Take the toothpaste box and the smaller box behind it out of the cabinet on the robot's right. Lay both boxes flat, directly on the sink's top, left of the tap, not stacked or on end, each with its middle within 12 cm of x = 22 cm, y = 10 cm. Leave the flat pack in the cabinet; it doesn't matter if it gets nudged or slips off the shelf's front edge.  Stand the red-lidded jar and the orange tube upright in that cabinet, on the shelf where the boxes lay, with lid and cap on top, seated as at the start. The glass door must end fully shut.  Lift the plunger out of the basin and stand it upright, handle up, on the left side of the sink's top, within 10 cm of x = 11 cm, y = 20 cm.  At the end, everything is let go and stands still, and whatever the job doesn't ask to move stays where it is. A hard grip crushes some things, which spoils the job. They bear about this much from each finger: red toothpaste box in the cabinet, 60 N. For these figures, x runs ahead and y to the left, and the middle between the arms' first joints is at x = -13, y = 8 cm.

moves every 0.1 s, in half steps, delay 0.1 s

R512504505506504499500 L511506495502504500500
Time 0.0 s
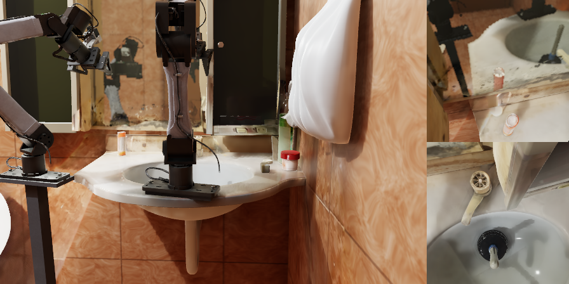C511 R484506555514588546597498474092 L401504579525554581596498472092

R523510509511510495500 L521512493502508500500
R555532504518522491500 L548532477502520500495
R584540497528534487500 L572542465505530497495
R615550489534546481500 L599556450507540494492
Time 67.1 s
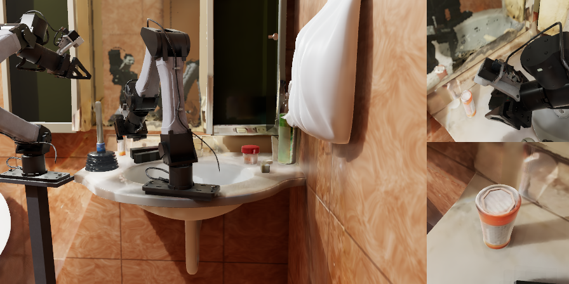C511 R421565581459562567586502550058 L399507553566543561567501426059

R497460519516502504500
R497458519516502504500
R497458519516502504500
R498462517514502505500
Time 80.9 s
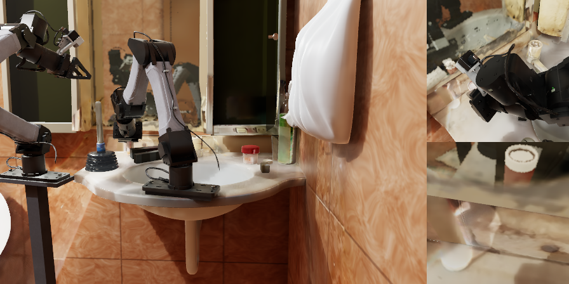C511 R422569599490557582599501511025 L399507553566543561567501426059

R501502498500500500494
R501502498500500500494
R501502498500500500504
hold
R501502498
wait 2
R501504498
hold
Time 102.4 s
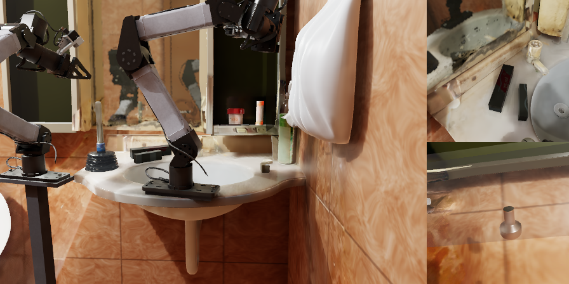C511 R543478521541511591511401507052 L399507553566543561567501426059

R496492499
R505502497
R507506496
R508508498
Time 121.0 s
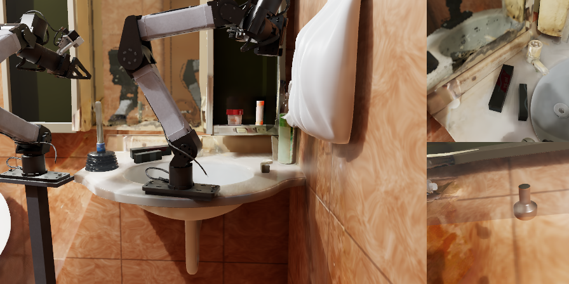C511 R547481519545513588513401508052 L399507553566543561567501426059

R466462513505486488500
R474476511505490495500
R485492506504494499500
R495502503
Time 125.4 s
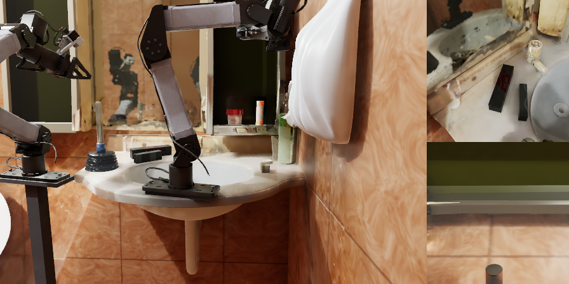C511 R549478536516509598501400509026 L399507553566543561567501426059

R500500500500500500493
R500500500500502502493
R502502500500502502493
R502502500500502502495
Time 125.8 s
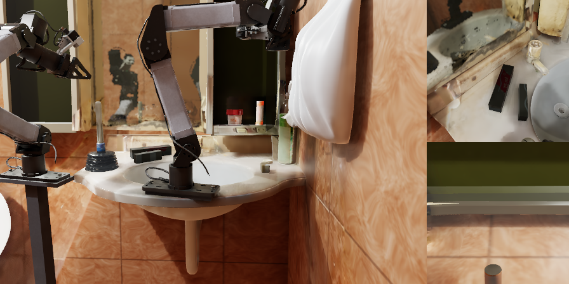C511 R548477536516509598501400509020 L399507553566543561567501426059

R502502500500502502495
R502502500500502502506
hold
hold
hold
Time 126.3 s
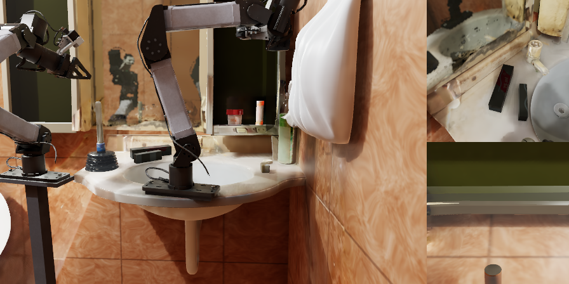C511 R549477536516508598501400508020 L399507553566543561567501426059

R490502502
R481502505499504502500
R451504517
R425504530
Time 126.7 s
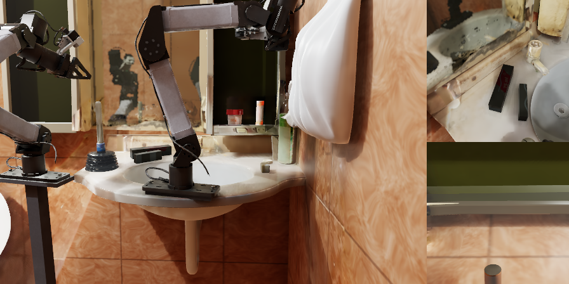C511 R547478537518508598501400508020 L399507553566543561567501426059

R407506547499502502500
R405506557
R422504567
R441502569501510498500
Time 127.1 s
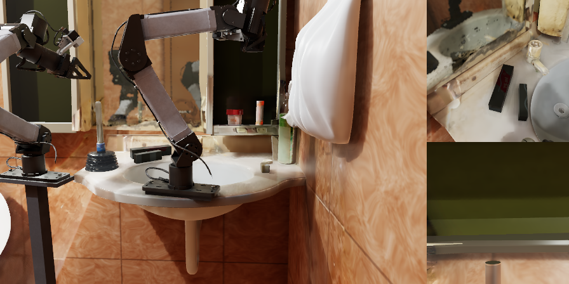C511 R527478546512509599503400509020 L399507553566543561567501426059

R455502576501514496500
R463500580503516495500
R473500588503514495500
R476500591504514493500
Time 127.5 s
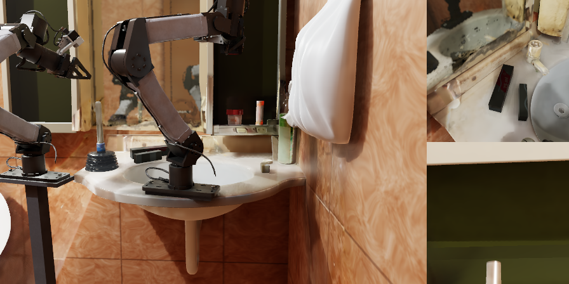C511 R516479559510509599504400509020 L399507553566543561567501426059

R485500586502508493500
R491500577502506493500
R498500556502504493500
R503500545500504494500
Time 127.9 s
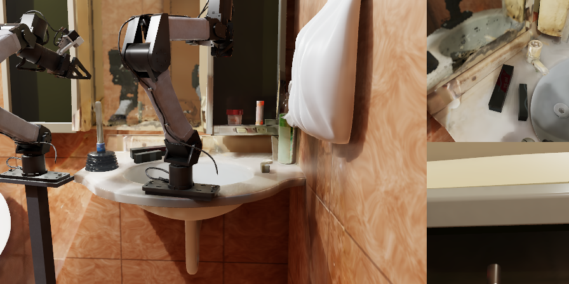C511 R509481572510508599503400508020 L399507553566543561567501426059

R506500531499504494500
R506500525
R505500519
R504500517497500497500
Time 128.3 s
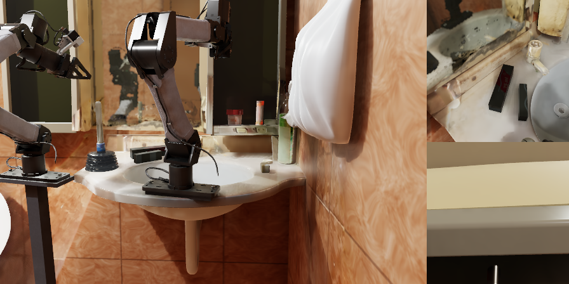C511 R509481577510507599502400507020 L399507553566543561567501426059

R506500515
R505500513
R507500511
R507500511
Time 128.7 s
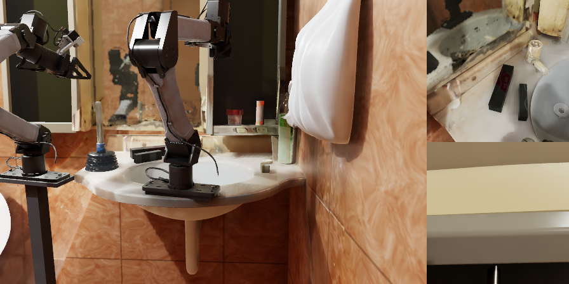C511 R508481578510507599502400507020 L399507553566543561567501426059

R506500509
R506500509
R508500506
R507500502
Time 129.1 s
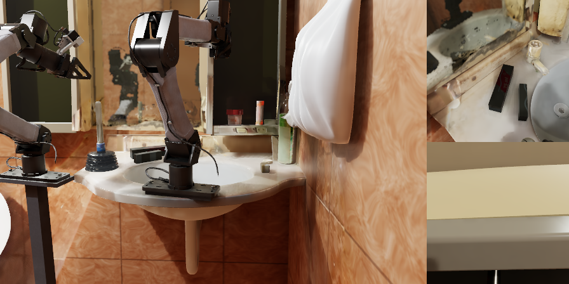C511 R508481579509508599503400508020 L399507553566543561567501426059

R507498502
R505498503
R503498503
R503498503
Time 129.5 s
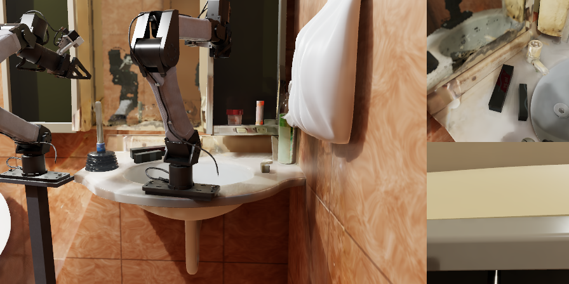C511 R508481579509509599503400509020 L399507553566543561567501426059

R502498501
R503498503
R503498503
R503498503
R504498501
R502498501
R503498503
R503498503501500496529
R503500503501502496529
R499498488501500496517
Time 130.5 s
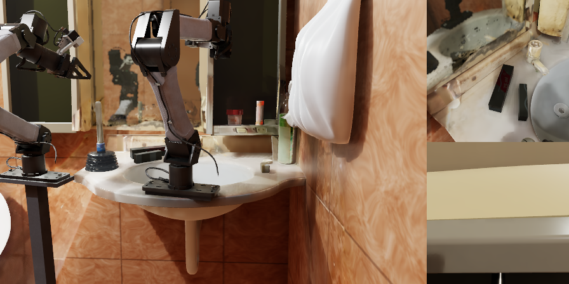C511 R509483580509510599503401510040 L399507553566543561567501426059

R490486468503498495500
R486486438501498498500
R480486408
R477488396
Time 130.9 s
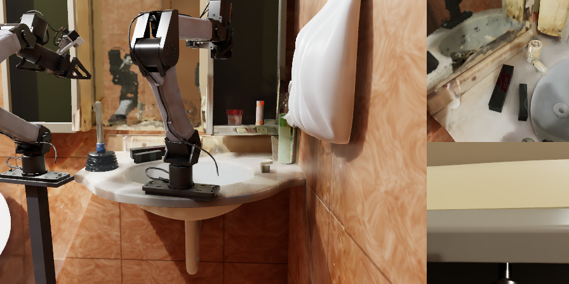C511 R510481575511510599502401510048 L399507553566543561567501426059

R472498400500494500500
R478508429498492500500
R480518454497492503500
R483522475495492503500
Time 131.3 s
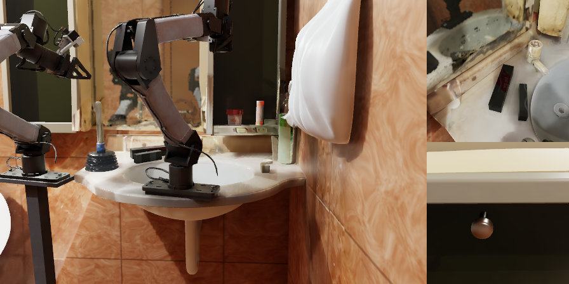C511 R509477562513507599500400507048 L399507553566543561567501426059

R486520485495494503500
R486516487497494503500
R487512489
R487508489
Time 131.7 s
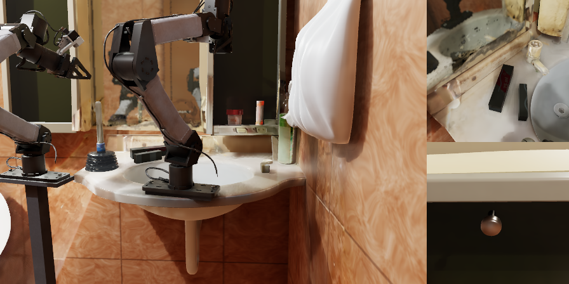C511 R509479561512509599501400509048 L399507553566543561567501426059

R485508489
R487508489
R489508490
R493506496
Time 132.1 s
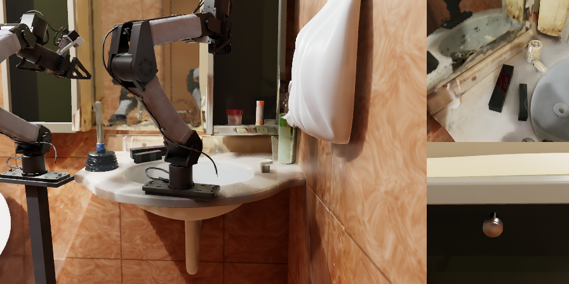C511 R507479560510509599501400509048 L399507553566543561567501426059

R496504499
R500504500
hold
hold
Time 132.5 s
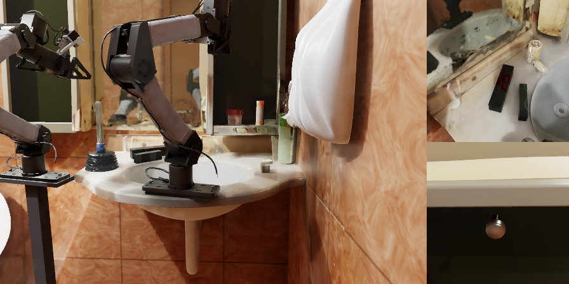C511 R507479560509509599502400509048 L399507553566543561567501426059

hold
hold
hold
hold
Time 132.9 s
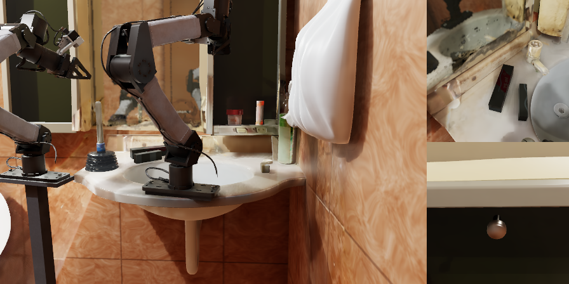C511 R507480560509509599502400509048 L399507553566543561567501426059

hold
hold
hold
hold
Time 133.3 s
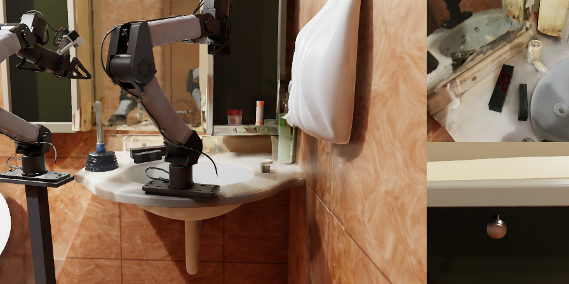C511 R507480560510509599502400509048 L399507553566543561567501426059

hold
hold
hold
hold
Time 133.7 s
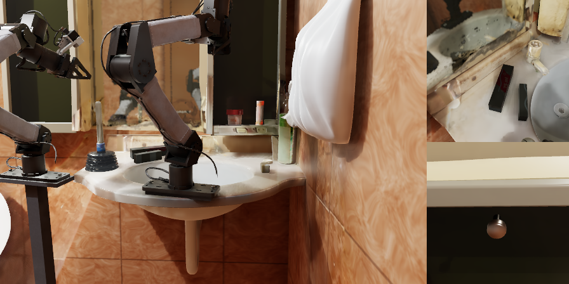C511 R507480560510509599502400509048 L399507553566543561567501426059

done
